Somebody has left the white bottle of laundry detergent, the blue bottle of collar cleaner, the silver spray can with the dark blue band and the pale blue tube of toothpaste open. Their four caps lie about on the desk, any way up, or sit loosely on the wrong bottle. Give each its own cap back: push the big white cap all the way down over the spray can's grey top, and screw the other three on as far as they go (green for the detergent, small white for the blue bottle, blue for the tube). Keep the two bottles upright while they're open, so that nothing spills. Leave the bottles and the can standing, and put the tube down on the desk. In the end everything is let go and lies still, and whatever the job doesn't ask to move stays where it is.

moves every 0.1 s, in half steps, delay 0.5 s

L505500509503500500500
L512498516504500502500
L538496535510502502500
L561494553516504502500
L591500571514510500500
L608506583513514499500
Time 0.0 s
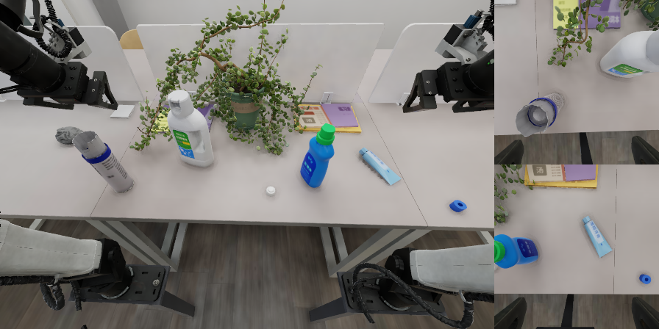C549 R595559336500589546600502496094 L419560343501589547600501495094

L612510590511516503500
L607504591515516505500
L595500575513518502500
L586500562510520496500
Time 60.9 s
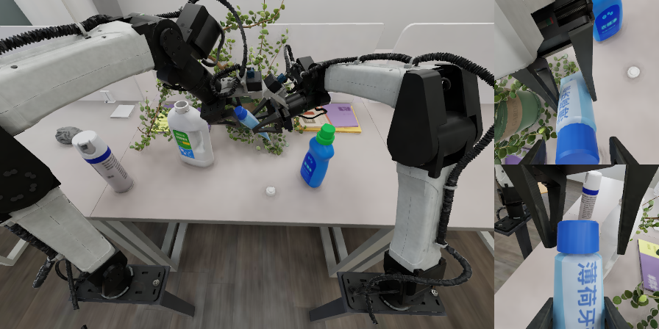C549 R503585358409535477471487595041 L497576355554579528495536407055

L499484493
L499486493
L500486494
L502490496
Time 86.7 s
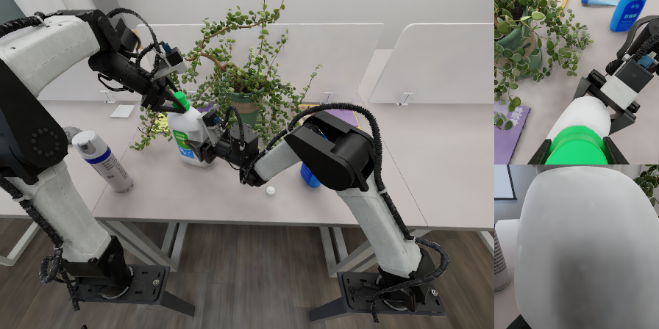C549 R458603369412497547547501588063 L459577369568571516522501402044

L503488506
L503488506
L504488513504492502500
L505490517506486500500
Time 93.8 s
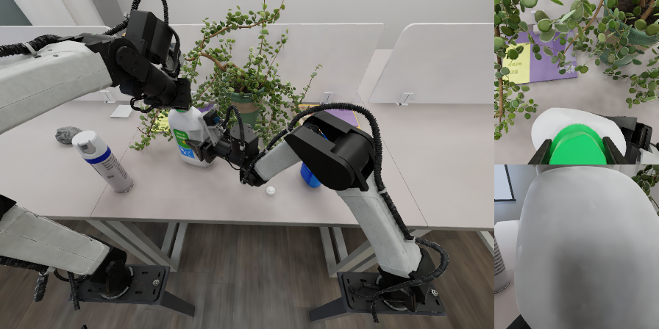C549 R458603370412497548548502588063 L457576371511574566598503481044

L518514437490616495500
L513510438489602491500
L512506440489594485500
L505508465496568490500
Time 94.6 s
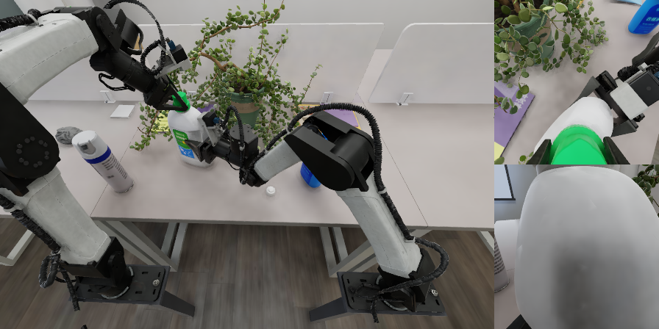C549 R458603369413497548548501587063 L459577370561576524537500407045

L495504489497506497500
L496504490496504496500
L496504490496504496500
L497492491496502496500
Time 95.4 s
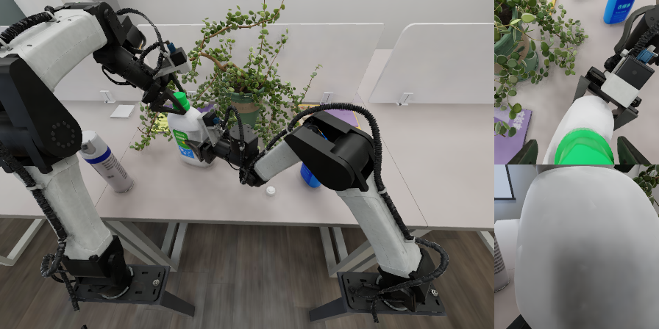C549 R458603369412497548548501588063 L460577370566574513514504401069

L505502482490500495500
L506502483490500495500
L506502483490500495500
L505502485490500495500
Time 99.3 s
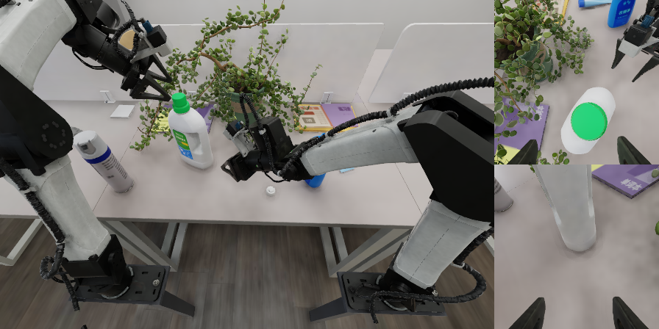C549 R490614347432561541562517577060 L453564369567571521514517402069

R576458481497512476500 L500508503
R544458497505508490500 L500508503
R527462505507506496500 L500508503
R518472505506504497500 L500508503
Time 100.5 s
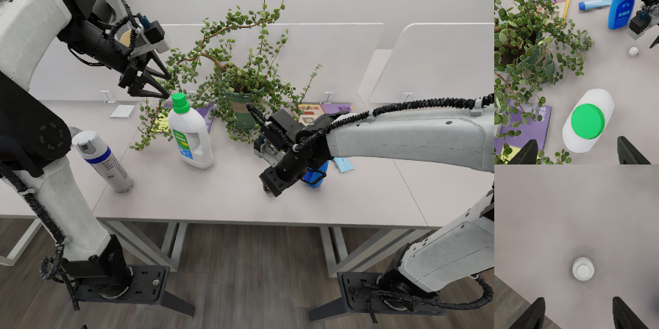C549 R521618331477595522578505563060 L453563368567571522513518403069

L501504501
hold
hold
hold
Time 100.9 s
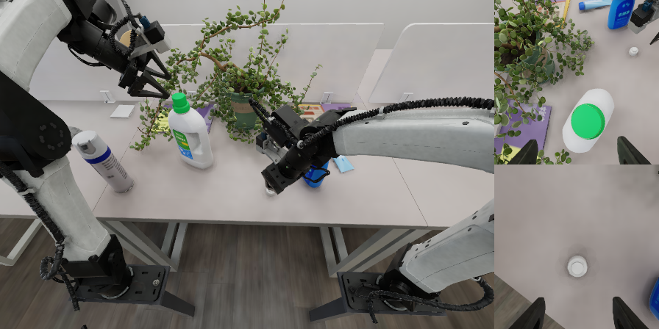C549 R522615332478594525579503562060 L453563368567571522513518403069

R496506504
R493510507501498501500
R485526514504500504500
R477540522507500507500
R474560525507498507500
R480580519
R487578512
R490568510
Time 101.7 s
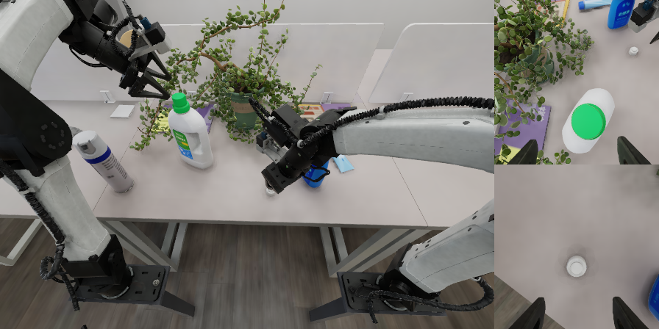C549 R522615332477594525579502561060 L453564369567571522513518402069

R493558507
R497556503
R500554497
R503550494494498497500
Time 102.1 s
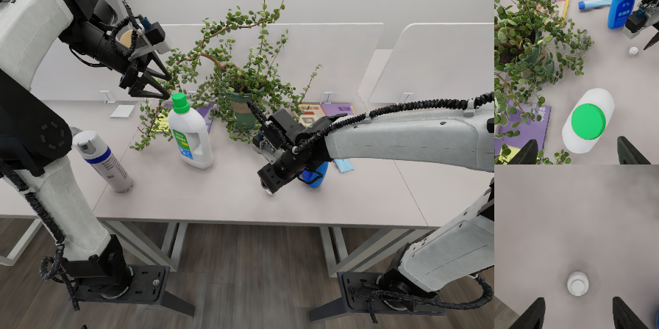C549 R519620335475593528579503561060 L453564369567571522513518402069

R507548490493498496500
R510550488492498494500
R512550486490498493500
R513548485490498493500
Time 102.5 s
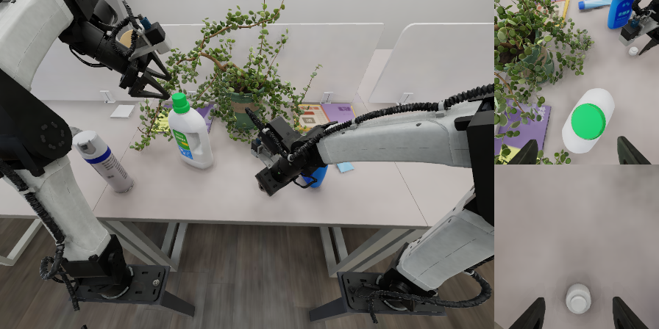C549 R517624337474592529579503561060 L453564369567571522513518402069

R512544486492498494500
R510540488492498494500
R510538488493498496500
R509538486493498496500
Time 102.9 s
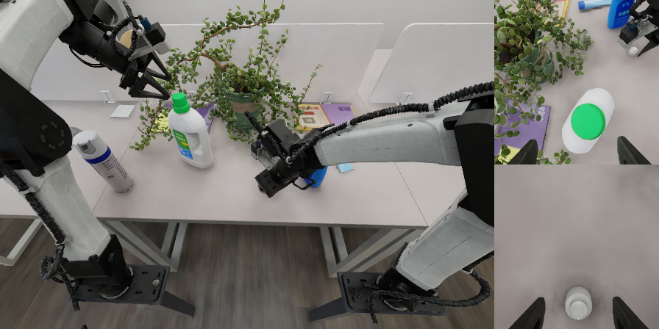C549 R518627337475593528579503561060 L453564369567571522513517402069

R509538486493498496500
R507532488493498496500
R503520494
R497504500
hold
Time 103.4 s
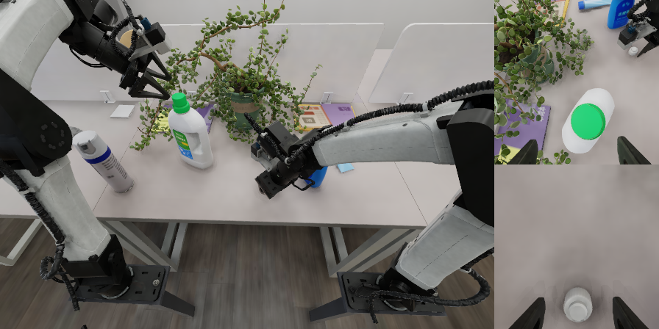C549 R518628336476593527579503561060 L453564369567571522513517402069

hold
hold
hold
hold
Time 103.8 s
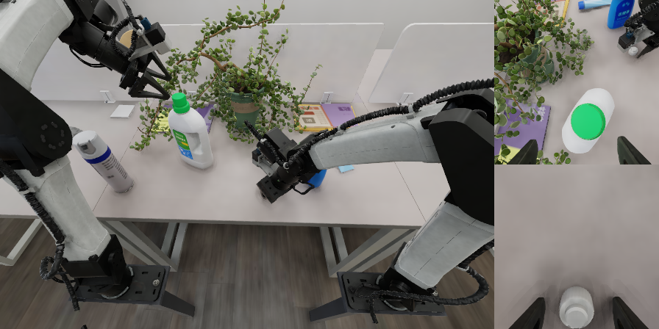C549 R520632335478595524579502561060 L453564369567571522513517402069

R500500497500500500494
R500500497500500500494
R500500497500500500489
R499498499500500500489
R499498499500500500489
R499498501500500500489
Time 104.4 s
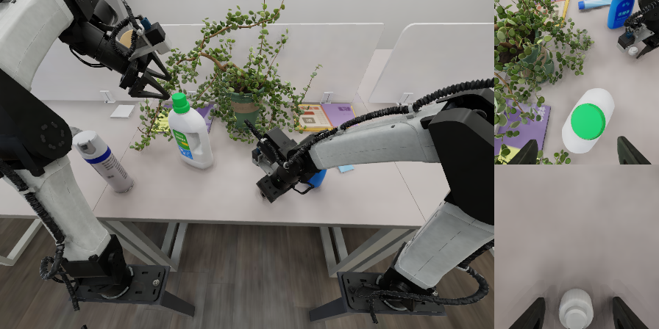C549 R519632335478594525579503561059 L453564369567571522513517402069

R500498500500500500489
R497498500500500500489
R499498499500500500489
R500498500500500500489
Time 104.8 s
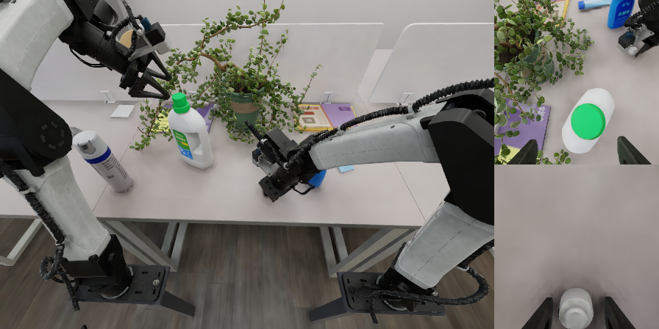C549 R520633335478594525579502561044 L453564369567571522513517402069

R500498500500500500489
R500498500500500500494
R500498500500500500494
R501494499500500500494 L506494497506502500525
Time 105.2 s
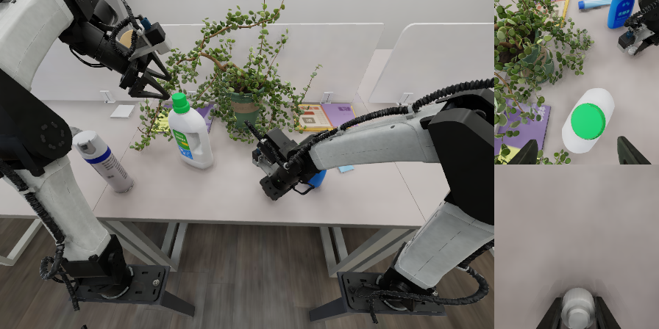C549 R520633335478594524579503561029 L453564369567571522513517402069

R504488496499500499504 L513490496511504500525
R513468488495498494500 L530478483527512505513
R523448481490494490500 L549458470542520510500
R539410477488488487500 L576444461552520512500
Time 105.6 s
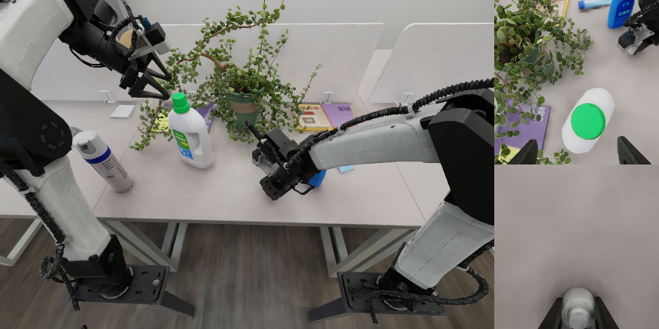C549 R520633335478594524579503561027 L453564369567571522513517402069

R549378479488484490500 L587442465558516512500
R564354478488480490500 L597466489544492503500
R579350470486478488500 L601484517529468492500
R588354456485474490500 L608502542514444476500
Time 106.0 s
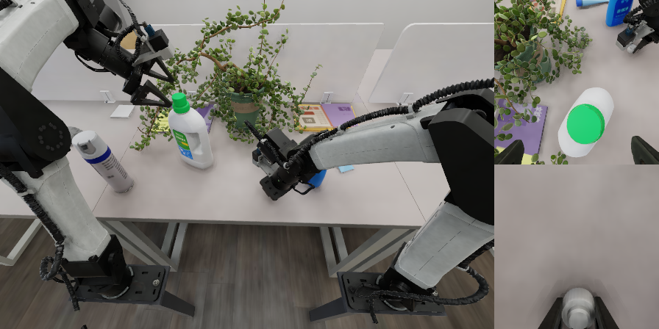C549 R520632334480595523579502561027 L455567367566572520511518402093

R591360445483472491500 L610506556504428463500
R585374456487466498500 L612502549497420450500
R579386470489460505500 L612488540496418438500
R569408506495458518500 L605474522495422428500
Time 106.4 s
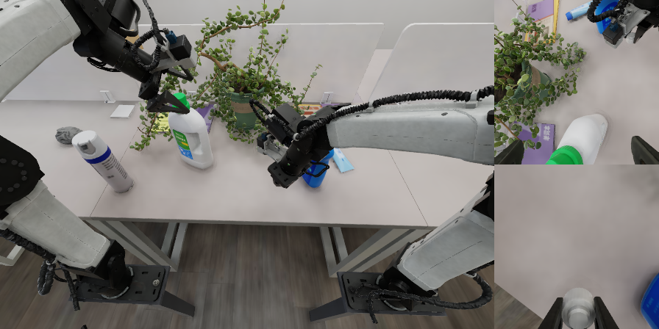C549 R526615334482596519575502566027 L471563358565571527501535406093

R560422534501456527500 L599464509497426421500
R563448556508476517500 L586452496496432416500
R564472569511494503500 L580444486496436411500
R541492541507498499500 L578434484500452409500
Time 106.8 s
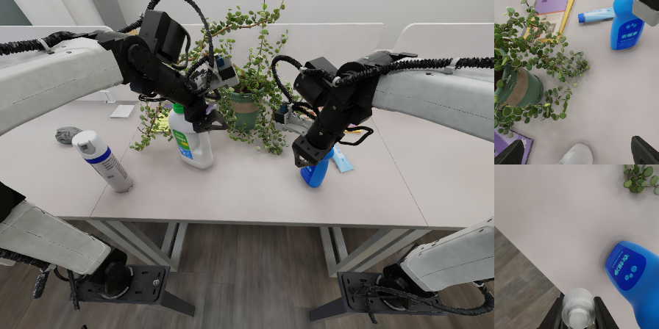C549 R538593333480597515568503573027 L490576357562569538528526407093

R518492519 L581428484507466411500
R503490503 L593416497528492413500
R499490501 L607410506549510415500
R499490501 L610426509572524419500
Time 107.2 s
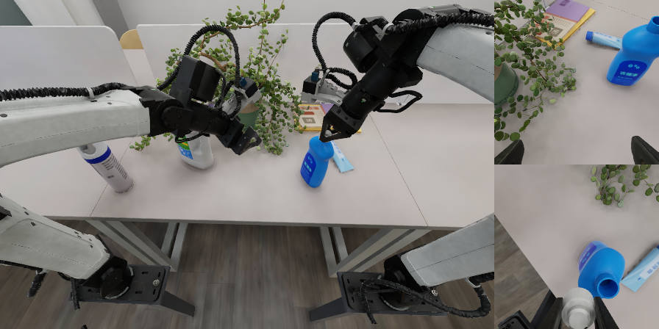C549 R550582342471594517560504580027 L505586351563560549559503419093

R500490503 L606440499587534424500
R499490501 L588480483587538435500
R500494500 L576518470589540446500
L556556464567536470500
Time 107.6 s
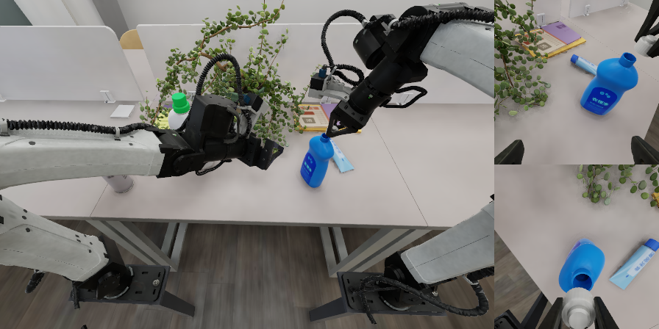C549 R554582346472594518560503580027 L518588345574540555565481426093

R500502497 L539576463544528492500
L525510471536520491500
L519448485533512483500
L516430493530508480500
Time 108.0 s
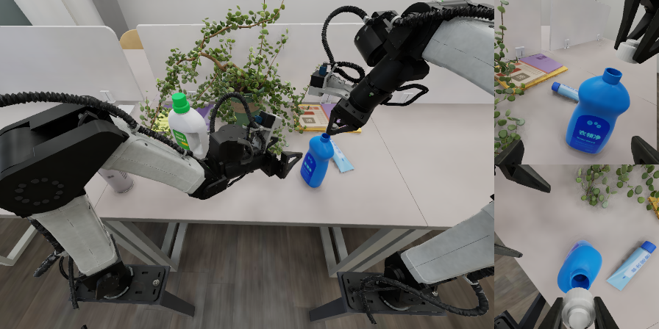C549 R554581346471594520559501581027 L532596347585512551552484416093

L513442496525504482500
L513450499520502484500
L513454499517502486500
L511460500516502488500
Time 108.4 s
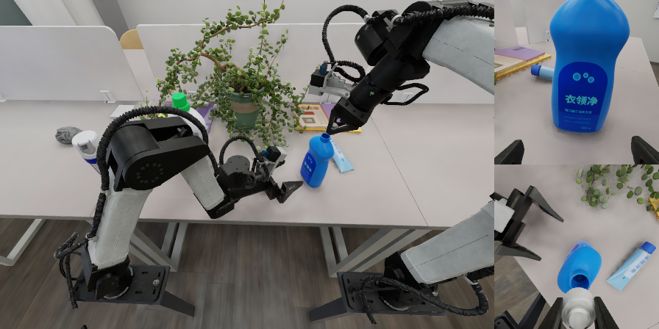C549 R554580347471594519559502581027 L537616343591509540541494409093

L507474499512502492500
L503486500506500495500
hold
L500504500
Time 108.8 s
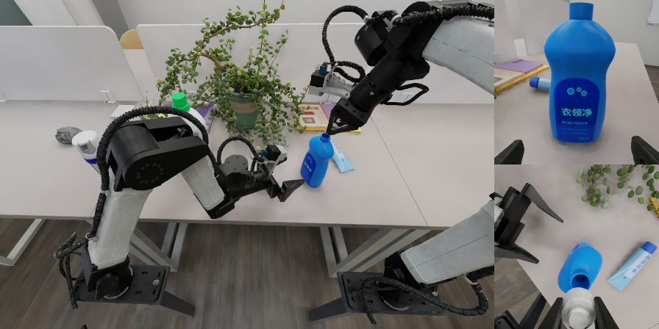C549 R554581346471594519559502581027 L537612342592503539539498408093

L500506500
L500504503
L500504503
hold
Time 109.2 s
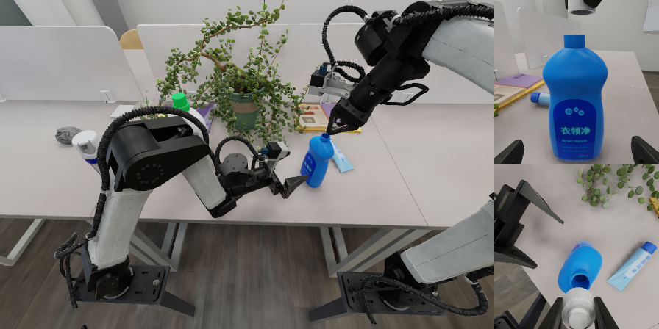C549 R554581346471594519559502581027 L539607342592495538538502408093

hold
L499504501
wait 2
R499502501499502499490 L504506504497500503500
R498504504499506499490 L510510505
R495508510500508497490 L527516511496502504500
R493510512500508497490 L540526517496504507500
R493514512500508497490 L553532522494504508500
R495516515503506497490 L555534520493504510500
R494512514506504497490 L546536514493504510500
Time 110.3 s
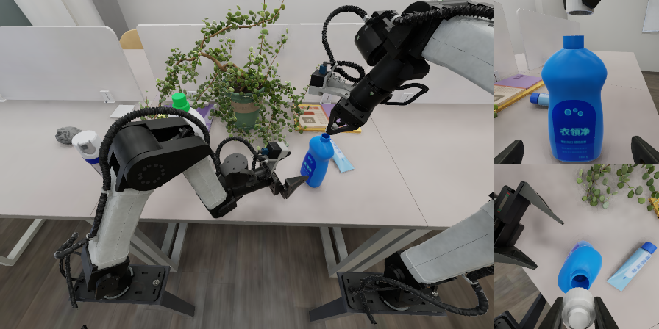C549 R554581347471594519559502581027 L539607342592495538538502408093

R494516514506502497490 L539532513493504510500
R495522510 L532528511493502510500
R496526507 L527524511494502508500
R496524504 L518522505496502507500
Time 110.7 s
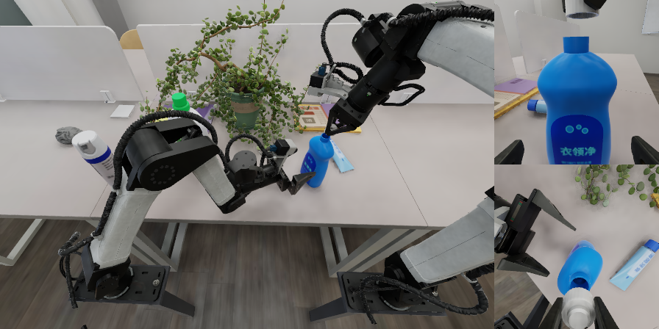C549 R554582347471594518562504578027 L546607346593493537537503407093

R496524504 L514518503497502506500
R496526504502500496490 L513516502
R497524503 L514512500497502503500
R497522500500500494490 L510512499
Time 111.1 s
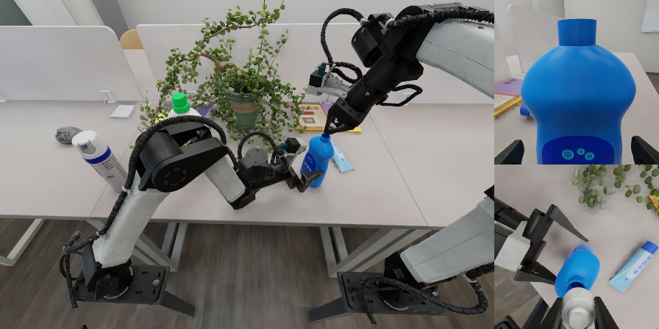C549 R553582348471594519562504578027 L552609348593494536536503407093

R499528499499500493490 L507514499
R500532494496500493490 L503514497
R500528497497500494490 L503512500
R502526496496502493490 L503512500
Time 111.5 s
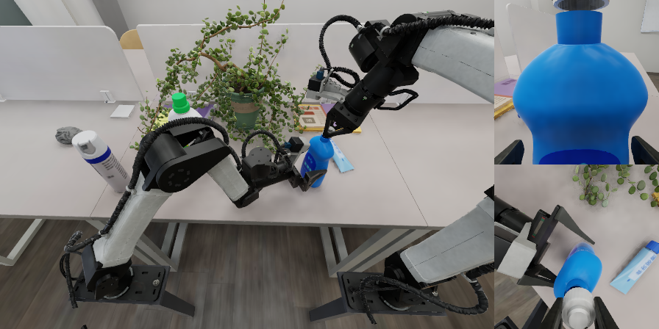C549 R553585348471594518562504578027 L554609349593494536536503407093

R503526494496502493490 L501512499
R503526494496502493490 L501512499
R503524494496502493490 L501510499
R503524494496502493490 L501508499
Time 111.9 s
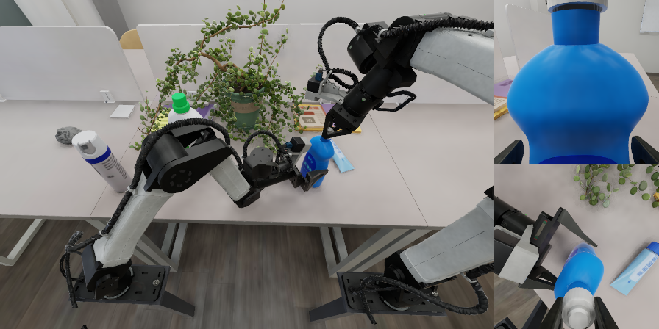C549 R553585348471594518562504578027 L555609349593494535536503407093

R503518494497502494490 L501504499499500501460
R503510497 L501502499500500500460
R504506499 L500498500500500500460
R504506496 L499498501500500500460
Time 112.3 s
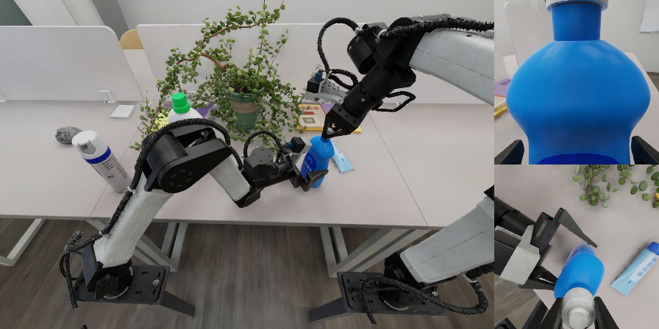C549 R553586348471594518562504578027 L555610349593495535536502407093

R503506494 L500498500500500500460
R503506494 L500498500500500500460
R504506496
R503506494
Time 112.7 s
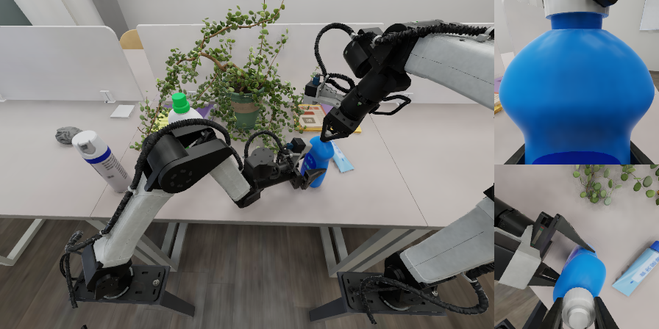C549 R553588348472594517563504578027 L555611349594496535535501406073

R504506496
R504506496
R504504496
R503506494
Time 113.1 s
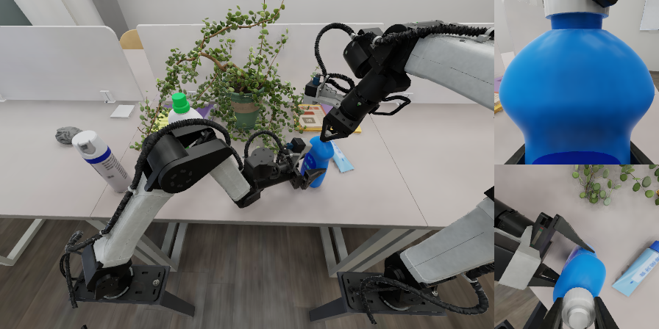C549 R553588348472594518563504578027 L555611349594496535535501406072

R504506496
R504506496
R504506496
R504504496
R504506496
R504504496
R503504497
R503506503500506497507
R503506509503512500500
R505510509501530499500
R508512506499546499500
R511512506497568497500
R515514505496584498500
R520514503496602498500
R523514501496612498500
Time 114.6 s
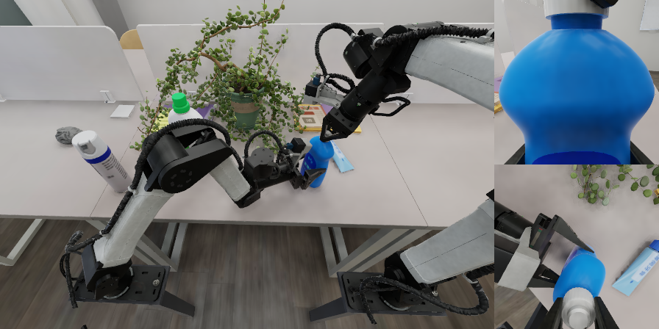C549 R553588348472594519565504576028 L555611349594496535535501406072

R524512497494622497500
R527512491494628497500
R527510488494632497500
R527510482493634496500
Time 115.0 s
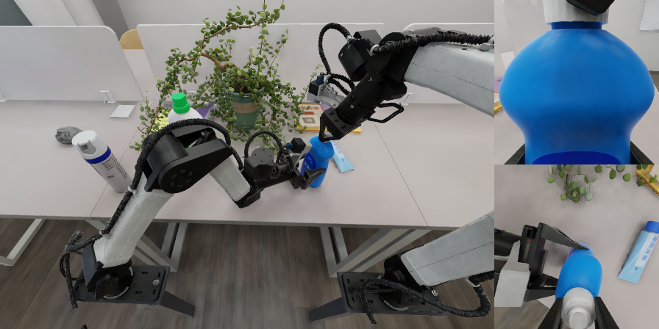C549 R553589348480594527584503553028 L555611349594496535535501406072

R526510478490632495500
R525510474490628495500
R524508472489620494500
R521508472489614494500
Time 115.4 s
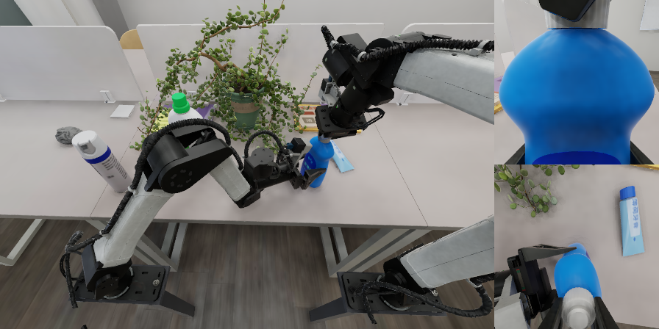C549 R553589348496594534600503502028 L555611349594496535535501406072

R518508472489600494500
R515506475489588494500
R508508485493568498500
R500510494496548501500
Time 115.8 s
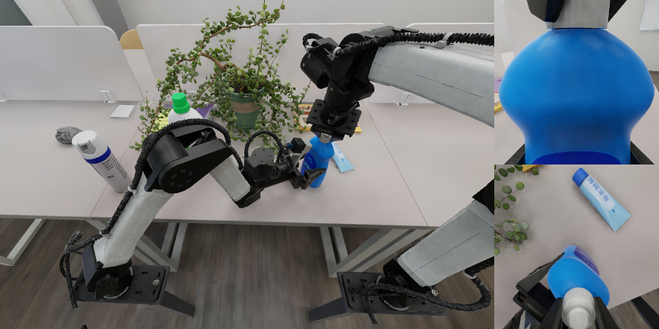C549 R554589348515594530584504447028 L555611349594496535535501406072

R500510494496532501520
R500508494493522501520
R500504494494514503512
R499496496496508504500
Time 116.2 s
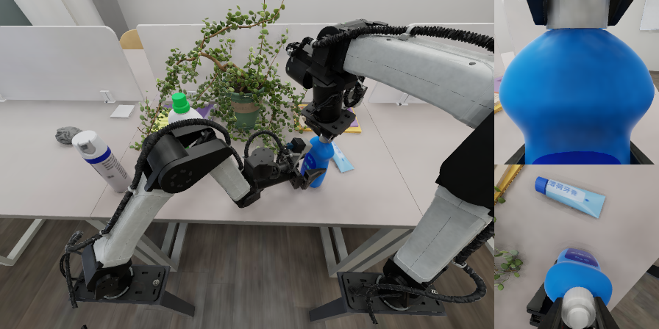C549 R554589348527594520555502417028 L555611349594496535535501406072

R497496494494506503500
R497496494494504503500
R496494498497494503500
R494492503498482504500
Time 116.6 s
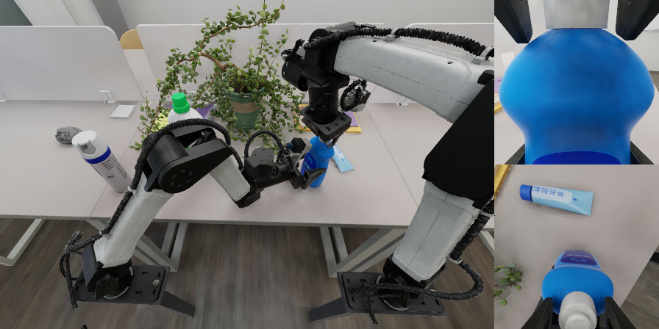C549 R554591348530594516543502410046 L555611349594496535535501406072

R490490512501454504500
R485486519505428506500
R482482522508398506500
R478478526511378506500
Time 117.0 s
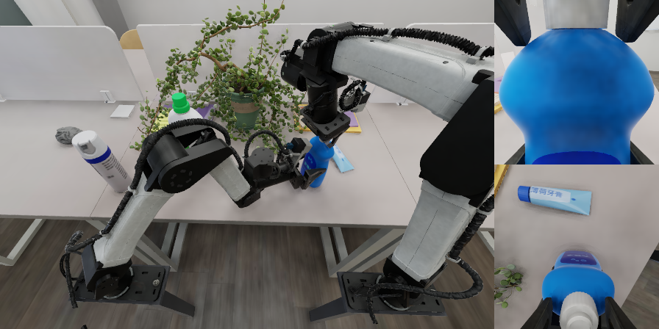C549 R554591348530594515541501409047 L555611349594496535535501406072

R477476525511362506500
R475474526514352506500
R475472520515348508500
R474470516514348509500
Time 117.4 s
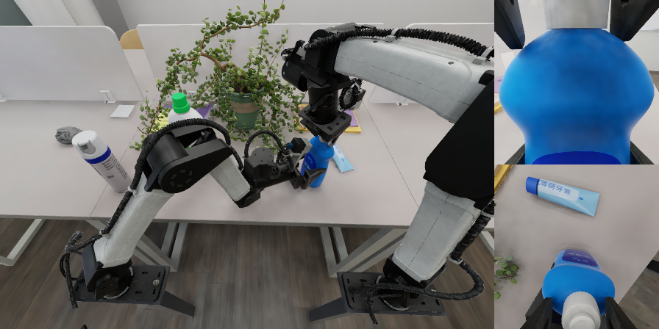C549 R553591348527594518558499418047 L555611349594496535535501406072

R473470512515358513500
R471470510518370516500
R483472514519404512500
R492468518522434509500
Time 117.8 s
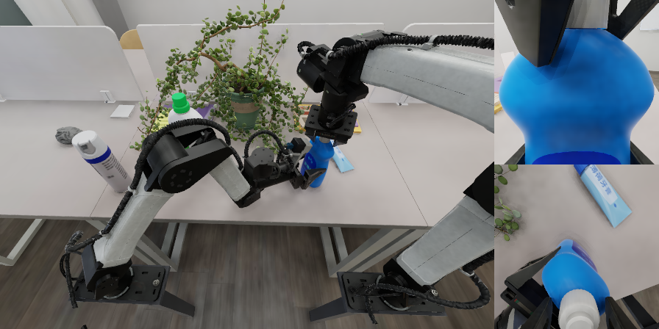C549 R553592347511596525594498466047 L555611349594496535535501406072

R492466521524460508500
R489468521524476508500
R488468519522484509500
R488468519522488509500
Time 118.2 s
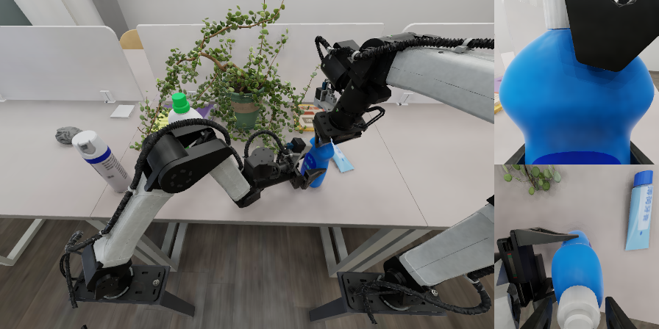C549 R554593345492597521597503526047 L555611349594496535535501406072

R488468519522490509500
R488466519522492509500
R489470521520494509500
R491480520515496508500
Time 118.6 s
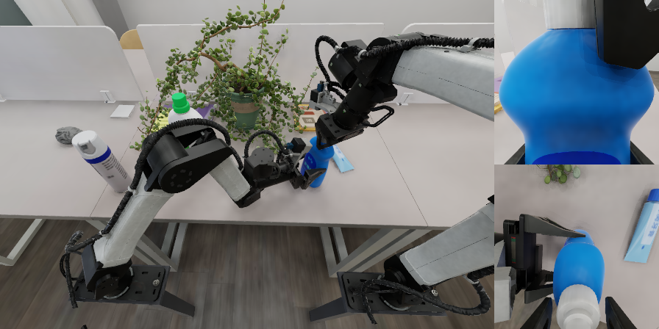C549 R554593345488597519590503543047 L555611349594496535535501406072

R495492515507498504500
R497498508
hold
hold
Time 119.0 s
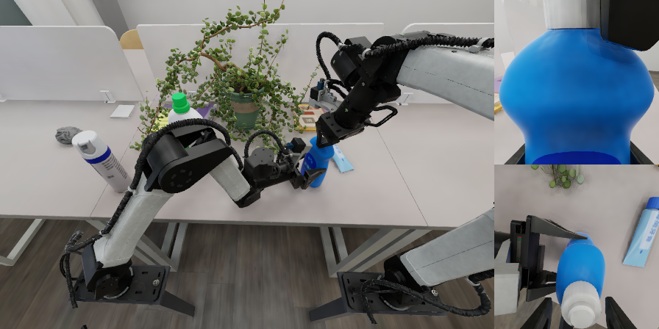C549 R554590346485596523588503547047 L555611349594496535535501406072

hold
R500500503
R500498506
R500500506500502500495
